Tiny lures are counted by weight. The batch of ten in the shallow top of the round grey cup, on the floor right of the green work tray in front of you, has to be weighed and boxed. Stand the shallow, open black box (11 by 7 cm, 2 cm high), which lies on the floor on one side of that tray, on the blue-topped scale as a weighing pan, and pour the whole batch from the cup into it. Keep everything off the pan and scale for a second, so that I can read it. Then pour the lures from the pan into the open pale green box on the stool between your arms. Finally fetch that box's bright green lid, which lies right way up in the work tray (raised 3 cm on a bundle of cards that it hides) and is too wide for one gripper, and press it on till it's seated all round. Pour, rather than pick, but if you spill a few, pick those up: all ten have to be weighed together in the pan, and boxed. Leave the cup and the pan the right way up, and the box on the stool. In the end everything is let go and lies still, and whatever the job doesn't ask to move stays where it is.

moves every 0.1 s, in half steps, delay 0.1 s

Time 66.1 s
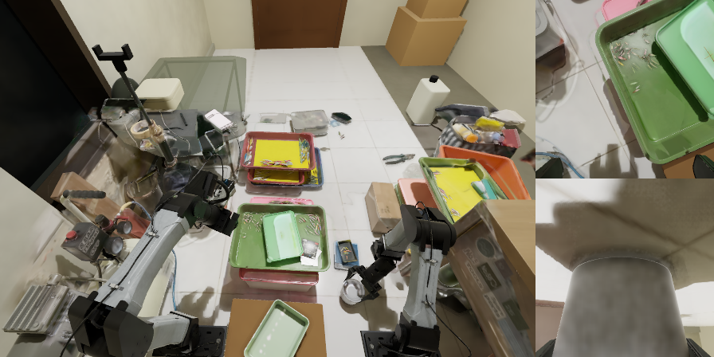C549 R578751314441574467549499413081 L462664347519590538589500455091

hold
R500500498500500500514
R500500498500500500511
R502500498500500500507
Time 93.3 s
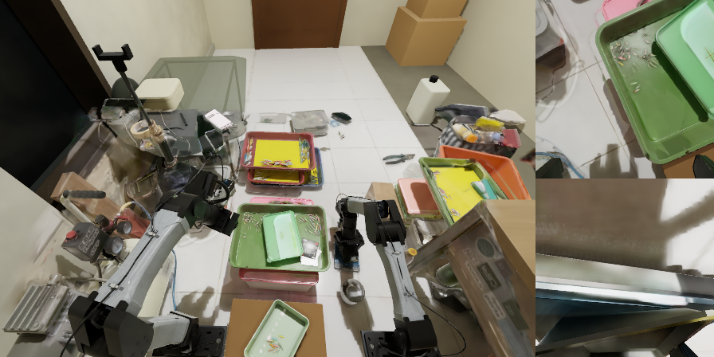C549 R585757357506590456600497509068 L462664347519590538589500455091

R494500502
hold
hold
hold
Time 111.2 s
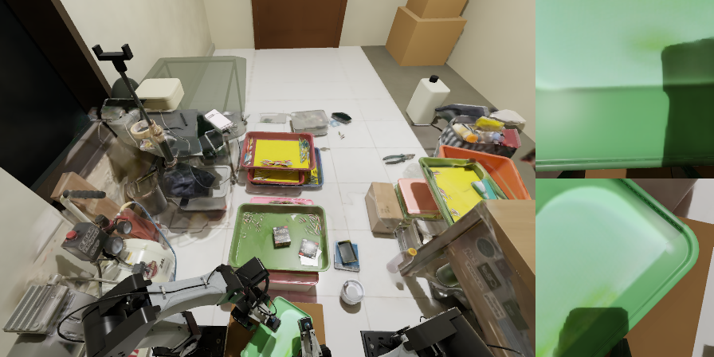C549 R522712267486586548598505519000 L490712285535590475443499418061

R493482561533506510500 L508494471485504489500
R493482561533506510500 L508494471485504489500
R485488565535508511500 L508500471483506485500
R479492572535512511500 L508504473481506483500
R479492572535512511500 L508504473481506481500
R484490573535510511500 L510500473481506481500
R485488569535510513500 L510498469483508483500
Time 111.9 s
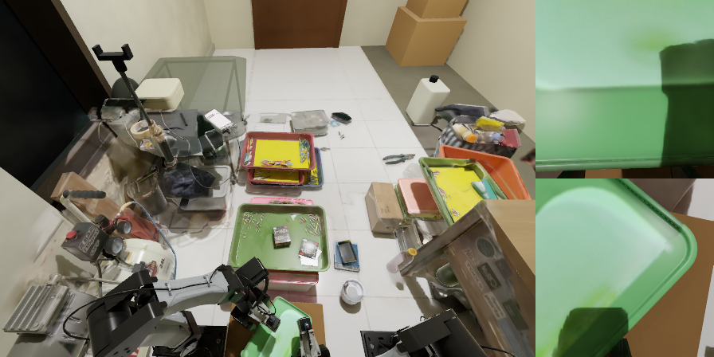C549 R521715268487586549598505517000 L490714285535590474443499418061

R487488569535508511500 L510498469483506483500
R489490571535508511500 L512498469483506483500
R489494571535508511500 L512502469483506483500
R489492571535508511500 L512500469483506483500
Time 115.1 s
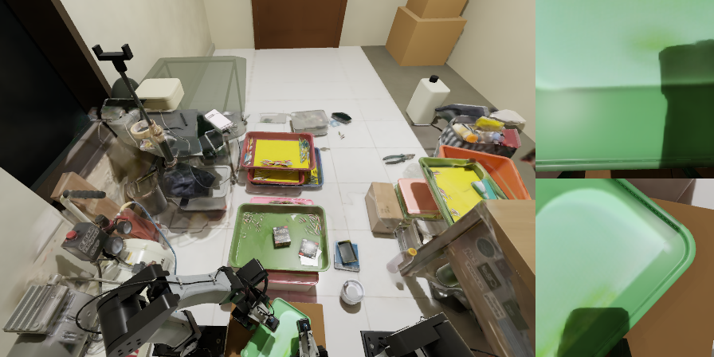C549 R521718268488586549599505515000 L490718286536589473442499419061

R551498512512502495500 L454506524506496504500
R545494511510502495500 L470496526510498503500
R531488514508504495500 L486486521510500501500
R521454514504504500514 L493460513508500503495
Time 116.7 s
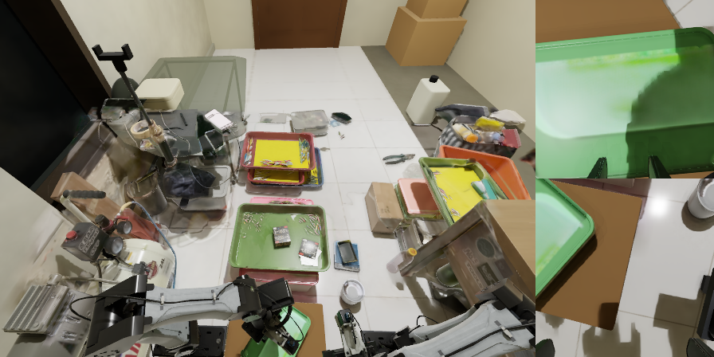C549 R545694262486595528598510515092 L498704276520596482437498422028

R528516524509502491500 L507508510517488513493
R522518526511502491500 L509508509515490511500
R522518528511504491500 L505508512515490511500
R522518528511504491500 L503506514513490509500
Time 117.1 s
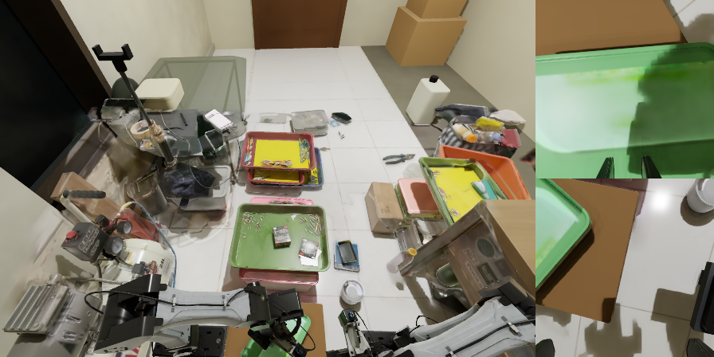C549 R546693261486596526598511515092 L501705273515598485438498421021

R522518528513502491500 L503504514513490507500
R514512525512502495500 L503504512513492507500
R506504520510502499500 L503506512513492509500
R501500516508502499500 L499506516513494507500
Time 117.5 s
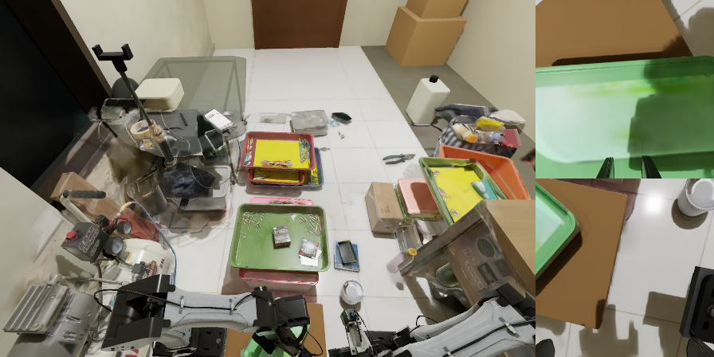C549 R549695263489595528599507515092 L503705271513598487439498421021

R501500510 L496504520512492505500
R500500506 L492502523510494503500
L492502523510494503500
L492502523510494503500
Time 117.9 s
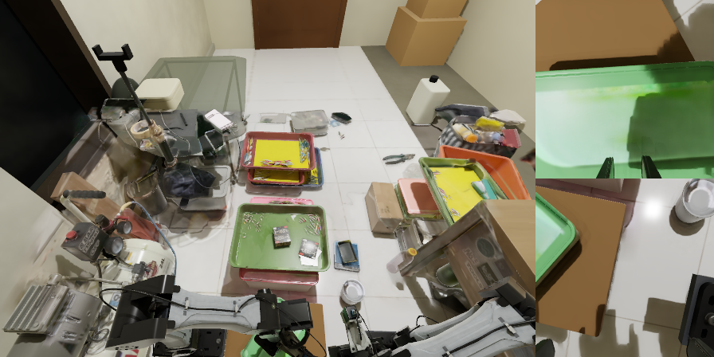C549 R549695265489594531599507514092 L504706271512599488440498420021

L492502521510494503500
L493502519508496503500
L495500514506496502500
L497500508
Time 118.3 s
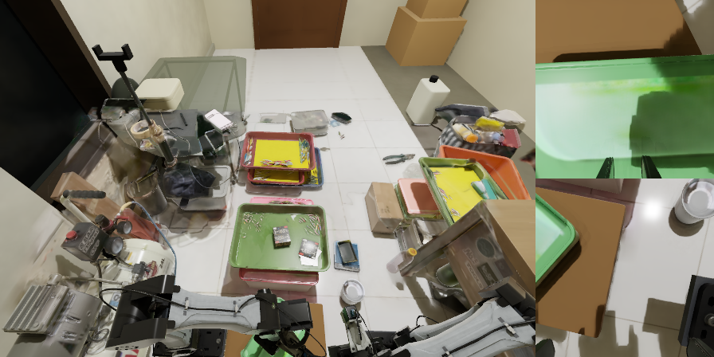C549 R549695265489594531599506514092 L503706273511599492441500420021

L498500504
hold
hold
hold
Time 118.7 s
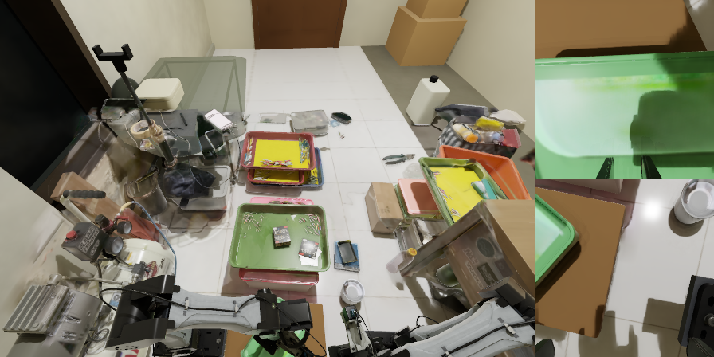C549 R549695265490594531599506514092 L503706273511599493441501419021

L498516500
L500532500498496500500
L496542500
L484548499499496508500
L482540497499498508500
L486530497498500506500
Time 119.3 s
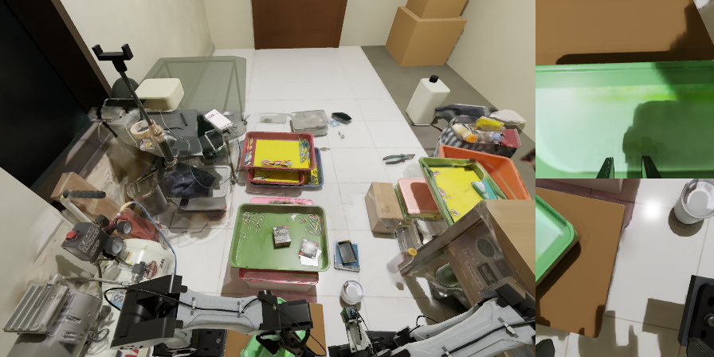C549 R549695265490594531599506514092 L504710273512599493442502418021

L472536498499500512500
L458546499499500518500
L462542499499500516500
L462540501501500514500
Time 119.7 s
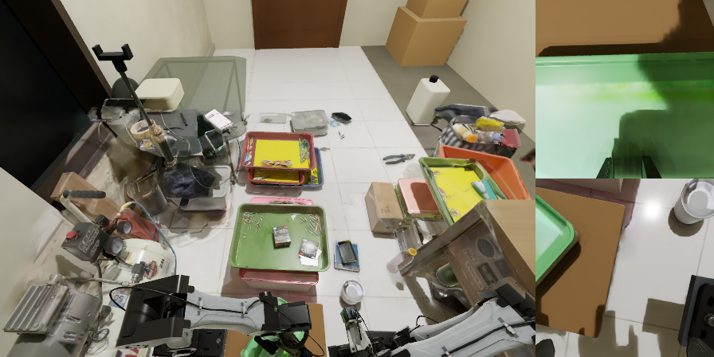C549 R549695265490594531599506514092 L502713273508599493442499418021

L460540501501500516500
L452544502502500520500
L450544500500500520500
L446546500500500522500
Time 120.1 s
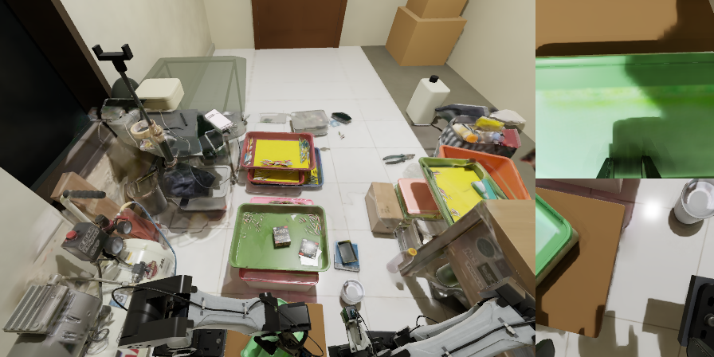C549 R549695265490594531599506514092 L501714273507599493442499418021

L446544500502500522500
L440548501502500524500
L436552501502500526500
L432554501502500528500
L428556502502500528500
L430556501502500528500
L432554501502500528500
L432554501502500528500
L432554501502500528500
L432554501502500528500
L432554501502500528500
L432554501502500528500
L432554501502500528500
L466524503501500514500
L500496502498502500500
L496480502
L498464502
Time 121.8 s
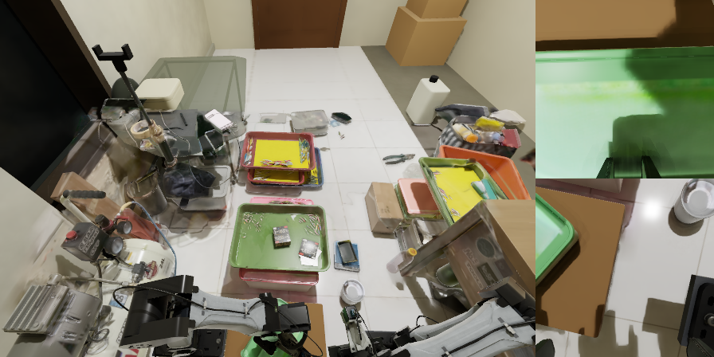C549 R549695265490594531599506514092 L501715273506600493443498418020

L499438508497502492524
L503416514497502482524
L492412523492502477540
L484416523488506473540
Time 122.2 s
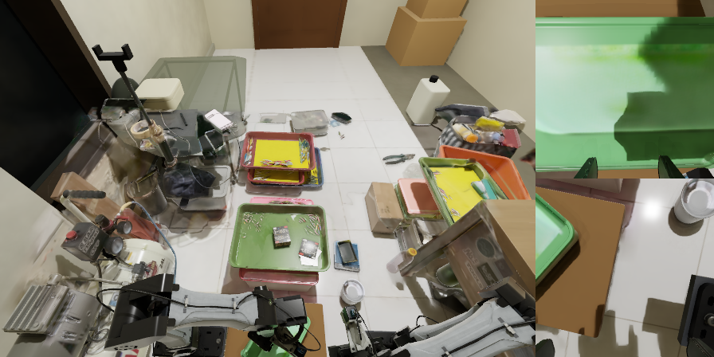C549 R549695265490594531599506514092 L497706276505600493445497417051

L489446513488508479533
L502472498491512487514
L503494488492512495505
L505496490494508496500
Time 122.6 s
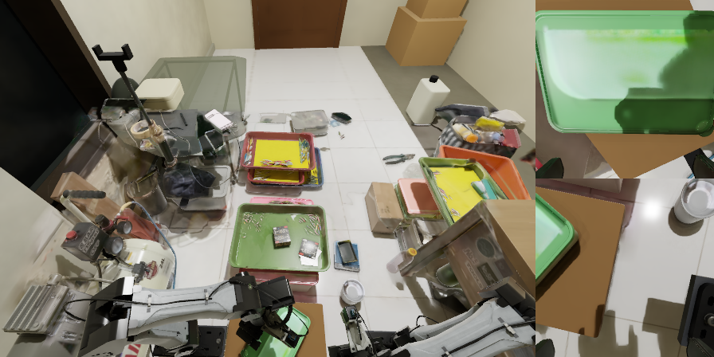C549 R549695265490594531599506514092 L494698279514599491445500417091

L505498492494506496500
L503498492494506496500
L504498494496504498500
L502498494
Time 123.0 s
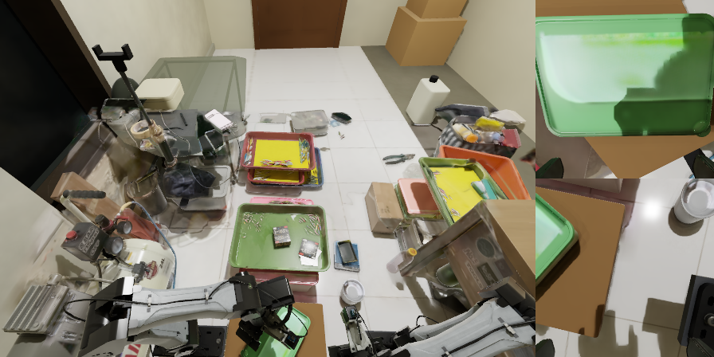C549 R549695265490594531599506514092 L495698279515598489443499418091

hold
hold
hold
hold
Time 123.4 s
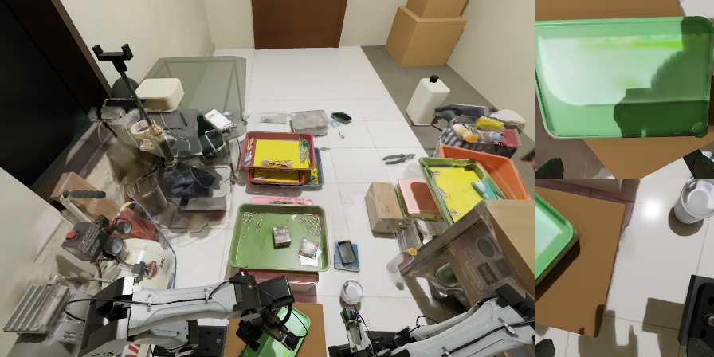C549 R549695265490594531599506514092 L495697278515598488442498418091

hold
hold
hold
hold
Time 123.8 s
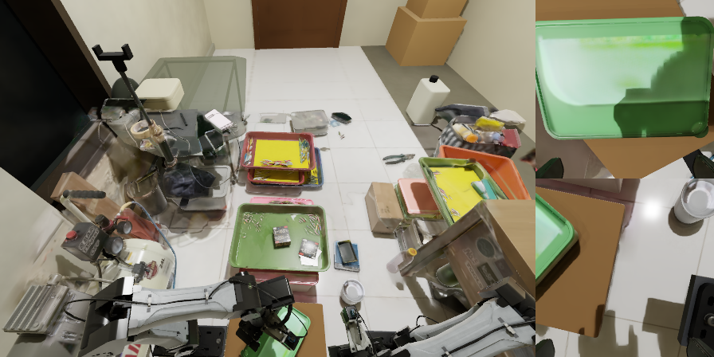C549 R549695265490594531599506514092 L495697278515598488442499418091

hold
hold
hold
hold
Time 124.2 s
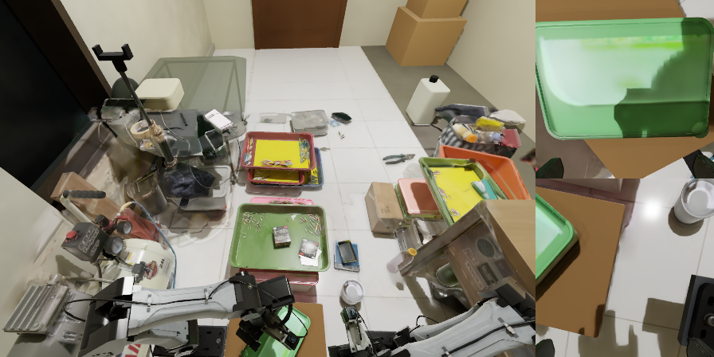C549 R549695265490594531599506514092 L495697278515598488442499418091

hold
hold
hold
hold
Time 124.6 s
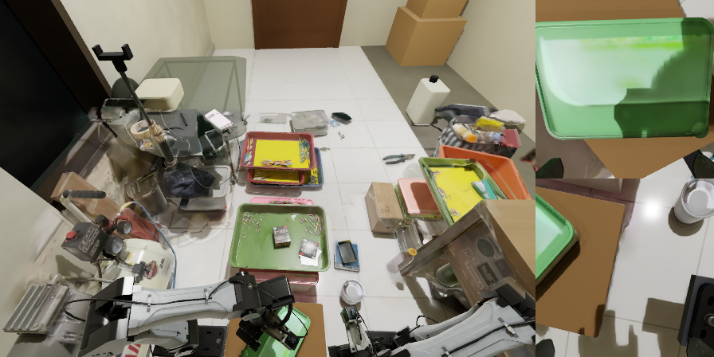C549 R549695265490594531599506514092 L495697278515598488442499418091

done
